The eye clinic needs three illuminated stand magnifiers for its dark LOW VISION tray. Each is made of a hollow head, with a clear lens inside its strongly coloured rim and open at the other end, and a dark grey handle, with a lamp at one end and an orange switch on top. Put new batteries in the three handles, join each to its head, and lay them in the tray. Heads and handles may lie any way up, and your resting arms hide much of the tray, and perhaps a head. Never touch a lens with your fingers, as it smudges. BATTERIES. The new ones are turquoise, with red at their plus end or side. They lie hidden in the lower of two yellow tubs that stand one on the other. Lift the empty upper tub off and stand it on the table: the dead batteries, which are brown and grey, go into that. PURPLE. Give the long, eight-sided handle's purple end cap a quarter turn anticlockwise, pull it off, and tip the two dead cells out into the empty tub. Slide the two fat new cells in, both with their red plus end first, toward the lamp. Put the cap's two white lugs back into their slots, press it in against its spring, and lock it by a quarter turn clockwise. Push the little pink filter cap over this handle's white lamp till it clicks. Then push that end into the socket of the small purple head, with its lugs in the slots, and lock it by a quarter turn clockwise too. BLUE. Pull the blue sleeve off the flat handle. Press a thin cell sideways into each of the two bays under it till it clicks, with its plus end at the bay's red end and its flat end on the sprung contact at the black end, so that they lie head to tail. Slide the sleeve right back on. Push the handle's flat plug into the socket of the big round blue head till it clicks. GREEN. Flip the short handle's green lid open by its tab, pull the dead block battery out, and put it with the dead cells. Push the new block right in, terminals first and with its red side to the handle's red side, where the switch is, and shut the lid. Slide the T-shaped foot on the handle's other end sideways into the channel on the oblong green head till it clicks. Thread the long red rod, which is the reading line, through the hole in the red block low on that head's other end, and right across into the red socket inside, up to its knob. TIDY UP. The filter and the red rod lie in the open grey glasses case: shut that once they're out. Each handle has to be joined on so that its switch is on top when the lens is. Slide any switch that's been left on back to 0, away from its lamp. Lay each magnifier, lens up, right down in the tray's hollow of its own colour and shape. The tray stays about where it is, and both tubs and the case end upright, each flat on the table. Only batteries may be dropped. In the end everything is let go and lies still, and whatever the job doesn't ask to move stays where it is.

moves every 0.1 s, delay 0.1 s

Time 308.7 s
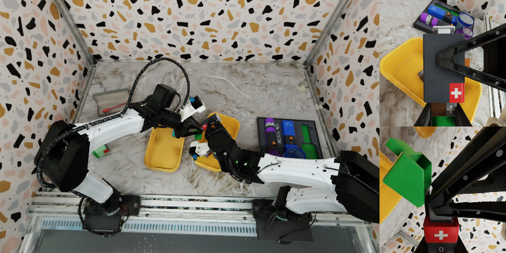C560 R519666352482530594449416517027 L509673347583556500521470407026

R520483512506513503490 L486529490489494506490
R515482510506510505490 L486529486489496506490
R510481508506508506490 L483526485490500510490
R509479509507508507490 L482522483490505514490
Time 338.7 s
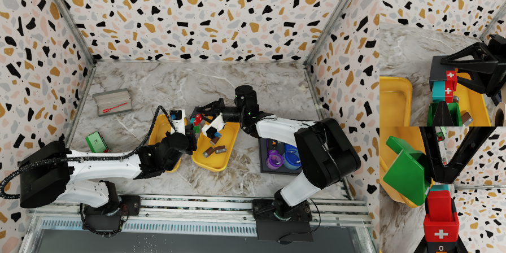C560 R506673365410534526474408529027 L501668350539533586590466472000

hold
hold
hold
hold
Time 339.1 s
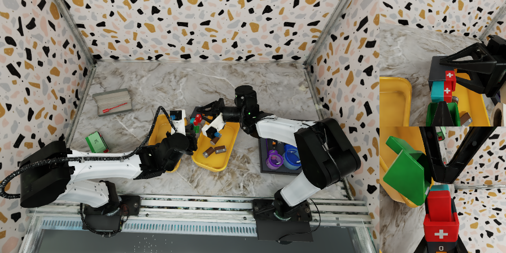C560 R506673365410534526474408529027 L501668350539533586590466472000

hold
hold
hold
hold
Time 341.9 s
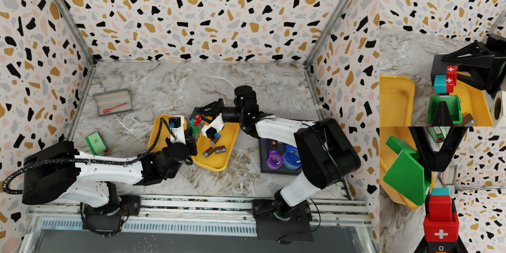C560 R505673364410534525474408530027 L500669347536526590591468473000

R502500503 L499492499
R502500503 L499493500
R502500503 L499493500
R501500502 L499493500
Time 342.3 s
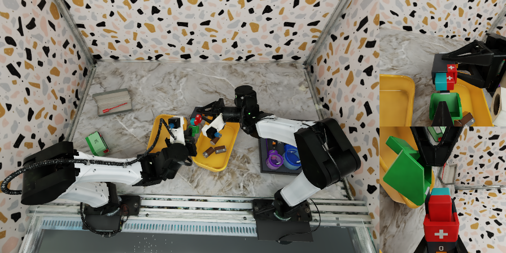C560 R506673365410534526474408530027 L500669347536526590591468473000

L499494500
L499496500
hold
hold
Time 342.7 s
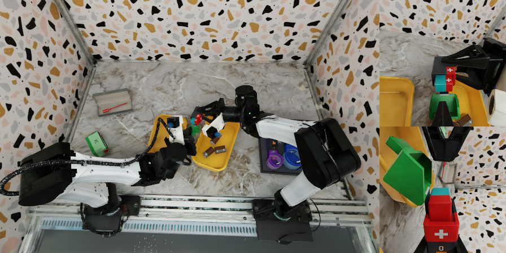C560 R506673365410534526474408530027 L500667346537524590590466472000

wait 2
L496497496502497498500
L492493491505494497500
L493492486507494495500
L494491484507495494500
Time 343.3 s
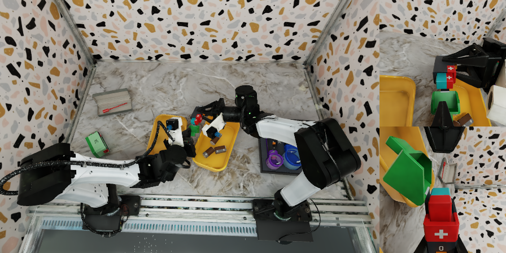C560 R506673365410534526474408530027 L499667344535522591590467473000

L499501487505496493500
L504510490503497494500
L508522492501498496500
L511531491500500498500
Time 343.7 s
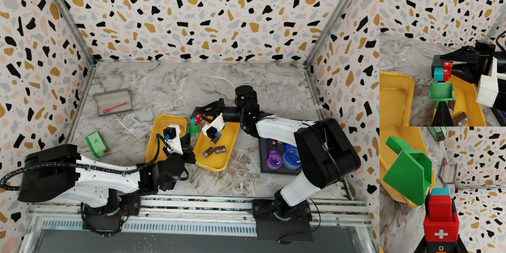C560 R506673365410534526474408530027 L499668340535516592589464473000

L510526497499501499500
L510518503499502499500
L511511514
L513512521499502500500
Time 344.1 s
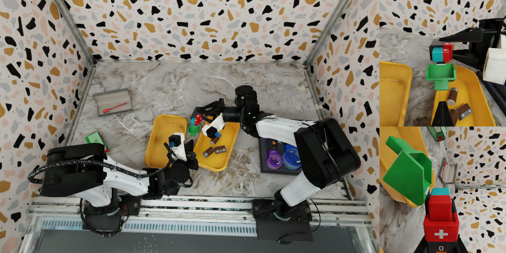C560 R506673365410534526474408530027 L501676338535517592590466472000

L509511521499501503500
L508505516499501503500
L506493511499502502500
L503488510498502503500
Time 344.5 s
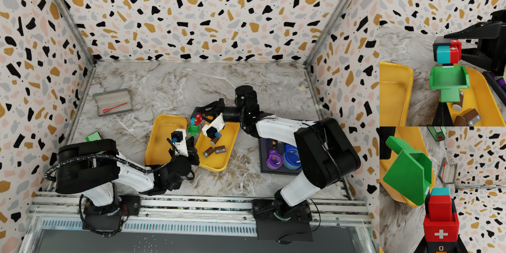C560 R506673365410534526474408530027 L502679343533518592591468473000

L500480511498502502500
L499473511
R501503498 L500471512500501497500
R501506496 L501471511501500495500
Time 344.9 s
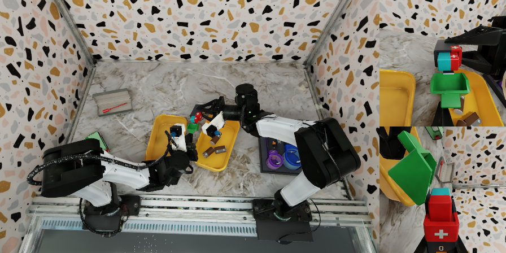C560 R506671367410533527475407528027 L500674346534520592591469473000

R500507495498500498490 L503480509501499496500
R500507495 L504486507
R500507495 L505488507501499497500
R500506495 L505488506501500497500
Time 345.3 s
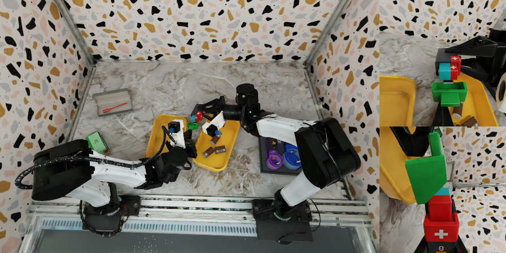C560 R506671367410533528475407528027 L500671347534520592591469473000

R500505495 L505488506501500497500
R500504496 L505487507501499496500
R499502496 L505488506501500496500
R498500495 L504491503501500497500
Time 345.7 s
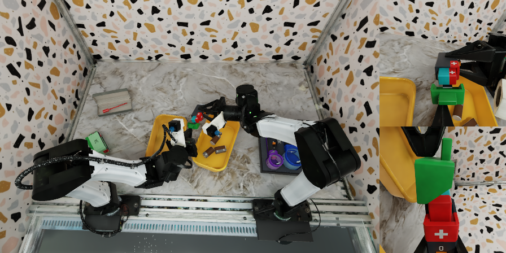C560 R507673367411535530474408530027 L500670348534520592591469474000

R497499494499497501490 L503494501
R497499494499497501490 L503495501
R497498494500497501490 L503495501
R497498494500497501490 L503496501
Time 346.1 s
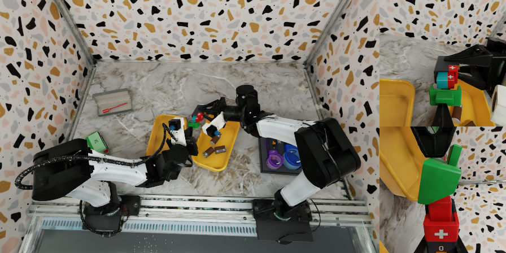C560 R507673367412536530474408530027 L500669348533519592591468474000

R497497495500497501490 L502496501
R496496494500496502490 L503496502
R495494494500496502490 L504497504501502498500
R494494492500495503490 L505498506
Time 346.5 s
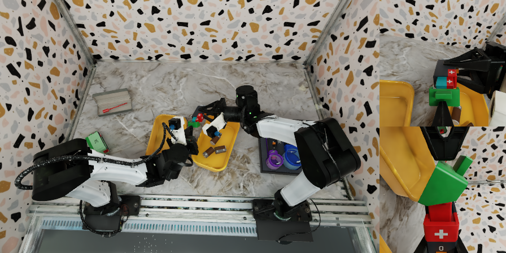C560 R507674367412537530473409531027 L500668349533518593591467474000

R493494491500494503490 L506500508
R492492487500492504490 L505503508
R492491487499492504490 L504508507498502503500
R492491486499491504490 L502514504498501505500
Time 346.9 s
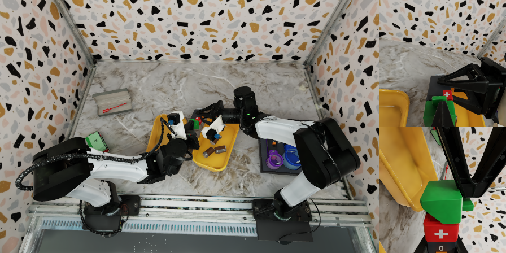C560 R505674362409536522472409531027 L501664352534515593589463473000

R491490483499490505490 L501516503497500505500
R490490481499489505490 L500516504497500505500
R488489479499488506490 L500515504497500505500
R488489480499488505490 L499516504497499505500
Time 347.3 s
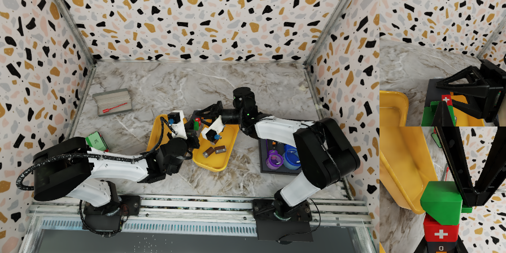C560 R504674362409536521472409532027 L502664352534514593589463473000

R489490481499489505490 L498516504497499505500
R492490487500492504490 L497517501497499506500
R494491492501494504490 L497517497497499506500
R497492498502497503490 L496516492497499506500
R499492502502499502490 L494516488497499506500
R501492506503501502490 L493515485497499506500
R503493510503503501490 L492515485497499506500
R505494514504505500490 L492516486497499506500
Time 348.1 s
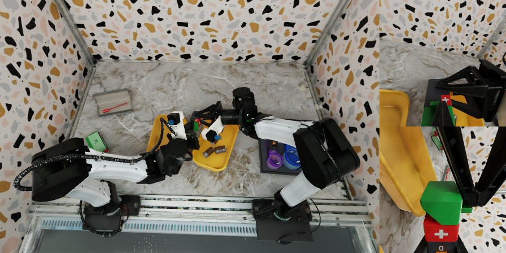C560 R504674361408535519472409532027 L501663351534514593589463474000

R507494517504507500490 L492518486497500506500
R508494520505508500490 L493520485496501507500
R509494521505508500490 L493520484497501506500
R510494522505509500490 L493520485497501506500
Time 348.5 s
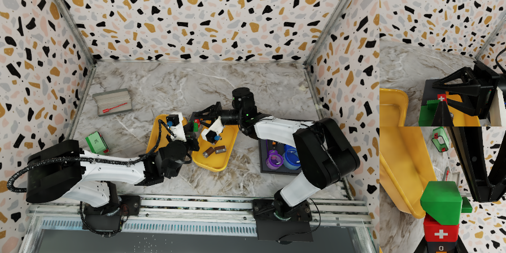C560 R503674360408535518472409531027 L501661349535514593588462473000

R509494521505509500490 L493522488497501507500
R509494521505508500490 L493522491497500507500
R509494521505508500490 L493521492497500507500
R509493521505508500490 L493522492497500507500
